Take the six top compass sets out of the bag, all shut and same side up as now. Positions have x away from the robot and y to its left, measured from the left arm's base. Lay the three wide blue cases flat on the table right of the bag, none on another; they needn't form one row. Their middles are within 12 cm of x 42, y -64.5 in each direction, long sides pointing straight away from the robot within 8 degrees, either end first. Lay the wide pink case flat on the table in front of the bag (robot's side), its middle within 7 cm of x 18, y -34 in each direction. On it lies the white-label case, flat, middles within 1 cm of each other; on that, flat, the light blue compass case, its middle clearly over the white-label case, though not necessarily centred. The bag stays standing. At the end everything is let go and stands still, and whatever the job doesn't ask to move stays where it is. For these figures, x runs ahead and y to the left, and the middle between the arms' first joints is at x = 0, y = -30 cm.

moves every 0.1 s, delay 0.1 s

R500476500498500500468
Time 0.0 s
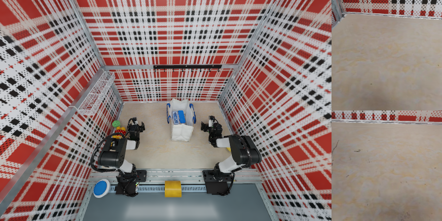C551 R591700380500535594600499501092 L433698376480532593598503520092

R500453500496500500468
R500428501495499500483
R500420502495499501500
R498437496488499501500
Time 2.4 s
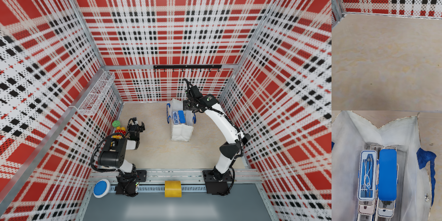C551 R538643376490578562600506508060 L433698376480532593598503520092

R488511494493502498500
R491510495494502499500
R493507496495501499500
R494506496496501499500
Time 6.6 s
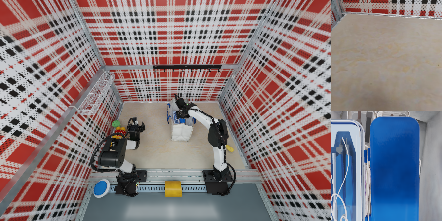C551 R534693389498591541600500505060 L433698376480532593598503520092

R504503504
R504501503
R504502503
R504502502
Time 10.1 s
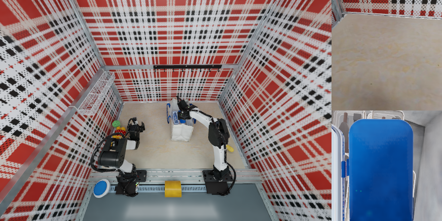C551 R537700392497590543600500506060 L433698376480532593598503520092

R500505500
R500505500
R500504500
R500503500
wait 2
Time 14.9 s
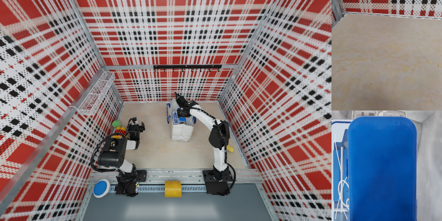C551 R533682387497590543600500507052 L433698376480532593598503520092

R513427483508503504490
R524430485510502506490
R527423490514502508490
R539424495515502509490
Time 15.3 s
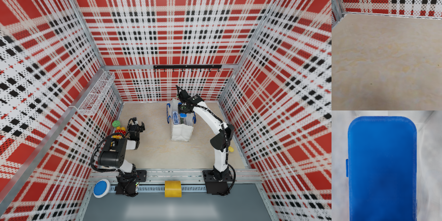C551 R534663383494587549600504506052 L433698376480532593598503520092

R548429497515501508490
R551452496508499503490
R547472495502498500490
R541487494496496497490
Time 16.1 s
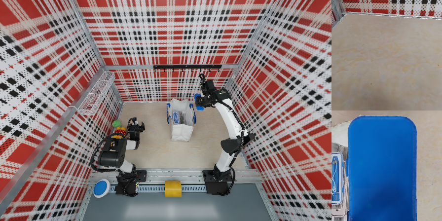C551 R562644383495583556600506500052 L433698376480532593598503520092

R527505495497497498490
R525502494499496499490
R524504494500496499490
R530510494500496499490
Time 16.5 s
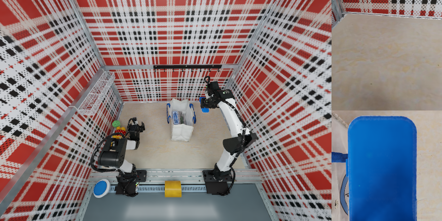C551 R573650382500587549600501498052 L433698376480532593598503520092

R523504499502497500490
R520506502504496501490
R518508504505495502490
R522516502505495502490
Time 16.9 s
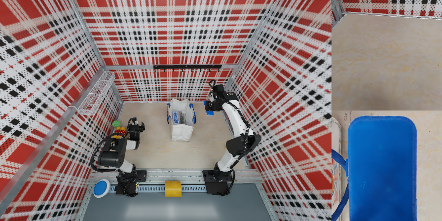C551 R583657380502590544600499497052 L433698376480532593598503520092

R517507505506496502490
R514508507507496502490
R512510509508495502490
R516519506507495502490
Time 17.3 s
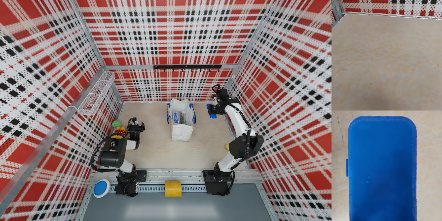C551 R591666379502591542600499497052 L433698376480532593598503520092

R513511507507496502490
R513510509507496502490
R512511511508496502490
R516520508507496502490
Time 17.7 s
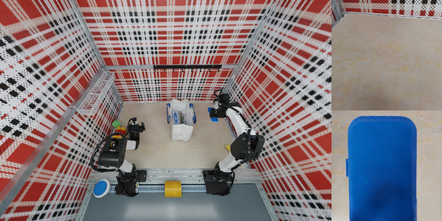C551 R597675378502591541600499498052 L433698376480532593598503520092

R512513507506496501490
R512512509507496501490
R513513512508496501490
R517523509507496502490
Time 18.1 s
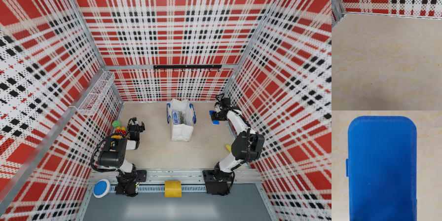C551 R602684378502592540600499498052 L433698376480532593598503520092

R514516508506497502490
R513517510506496501490
R513521513506495501490
R517532511504496502490
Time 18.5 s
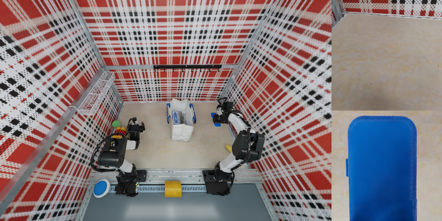C551 R608692377502591542600499497052 L433698376480532593598503520092

R513527509502497502490
R514526509503496502490
R514525511504496501490
R517531510504496502490
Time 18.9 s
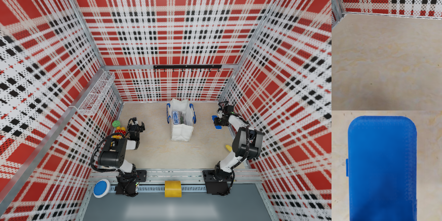C551 R614702377502592540600499497052 L433698376480532593598503520092

R514527508503496502490
R508524508503496502490
R503519510505496501490
R502519510505496501490
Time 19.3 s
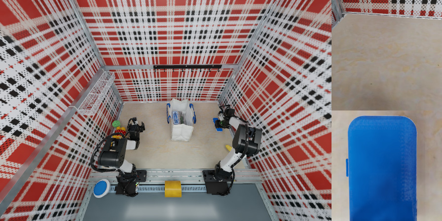C551 R619711377502592539600499497052 L433698376480532593598503520092

R503519508504496502490
R503516508503497502490
R501512508504497502490
R498511507504497502490
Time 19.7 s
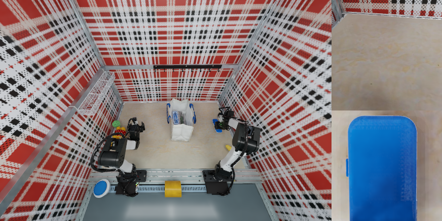C551 R621717378502592540600498498052 L433698376480532593598503520092

R497511506503497502490
R497511506503497503490
R497511506502497503490
R497509505502497503490
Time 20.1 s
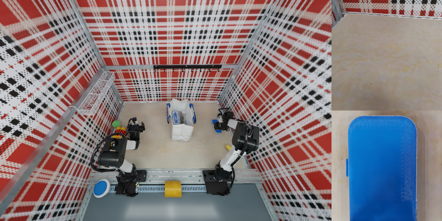C551 R621720378502591541600498498052 L433698376480532593598503520092

R497506505502497502490
R496504504503498502490
R496503504502498503490
R496503503502498503490
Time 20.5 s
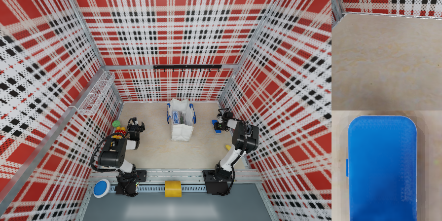C551 R621721379503591541600498498052 L433698376480532593598503520092

R496502503501498503490
R497502503501498502490
R498502502
R499502501
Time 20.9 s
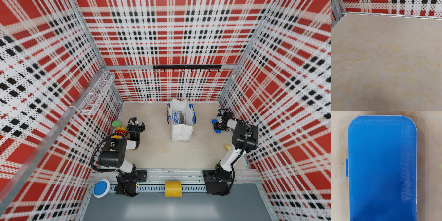C551 R620721379501591542600499499052 L433698376480532593598503520092

R499501500
hold
hold
hold
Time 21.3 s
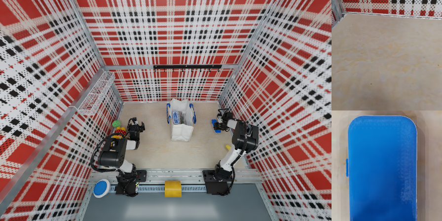C551 R620721379500591542600500500051 L433698376480532593598503520092

R499501500500500501514
R500501500500500501513
R500501499500500500510
R501498500
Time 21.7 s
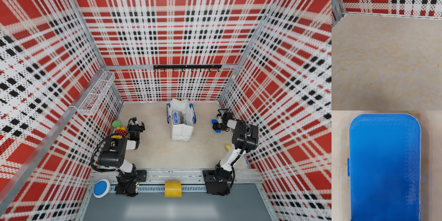C551 R620722379499591542600501501063 L433698376480532593598503520092

R502496500
R502497500
R502486497
R502476494
R500455488
R499438484
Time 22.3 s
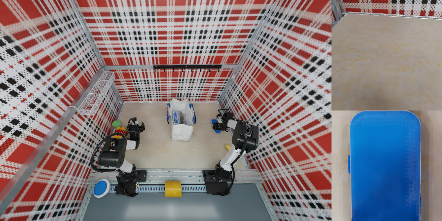C551 R620721378499591542600501500063 L433698376480532593598503520092

R485429489500499500500
R472428495
R459435496498499501500
R450442493496499502500
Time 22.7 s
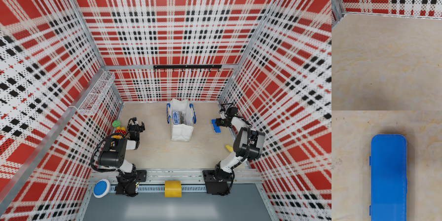C551 R616699378499589546600500502063 L433698376480532593598503520092

R451444491495501503500
R456441491495502502500
R457440492496503502500
R457440490496503501500
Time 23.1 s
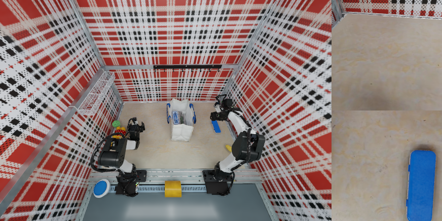C551 R600681380495589545600502507063 L433698376480532593598503520092

R454445489495503501500
R452452489494503501500
R455468491493503501500
R460484491492503501500
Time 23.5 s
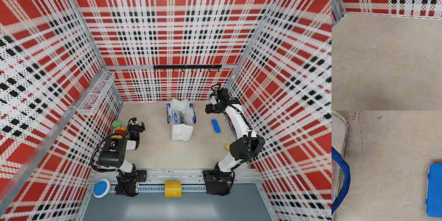C551 R583660381491587549599504511063 L433698376480532593598503520092

R465491491492504501500
R477494492493504500500
R475493495496503501500
R470494496497502501500
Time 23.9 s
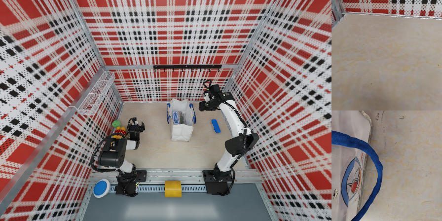C551 R570656381489589544599507512063 L433698376480532593598503520092

R462494499499500502500
R469495500
R471498500499501501500
R469499501499501501500
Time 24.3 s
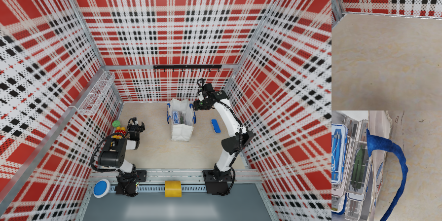C551 R558654381485589544598509515063 L433698376480532593598503520092

R462500503500500502500
R468501501
R469505502500500502500
R468506504502500502500
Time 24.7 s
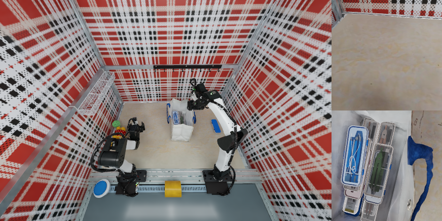C551 R547654381481589542597512519063 L433698376480532593598503520092

R461507506503499503500
R467505507503500503500
R472516508501500502500
R477525509499501501500
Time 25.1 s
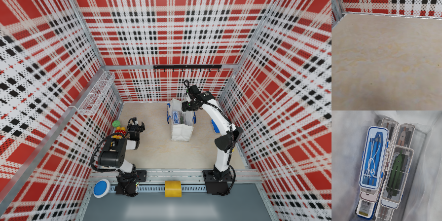C551 R536657381477588542596514522063 L433698376480532593598503520092

R475534508498500500500
R480528507
R483532508498500500500
R489534511499500500500
